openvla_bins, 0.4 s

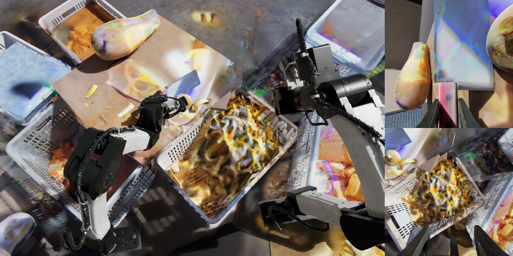R 256 -78 672, -6 -6 100, 98 -19 5, 54. L -126 -129 936, 3 -69 72, 27 70 66, 24. Camera 1227, -3 -39 -92

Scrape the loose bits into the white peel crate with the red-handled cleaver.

128 128 128 128 128 128 149 143 155 123 130 145 146 0
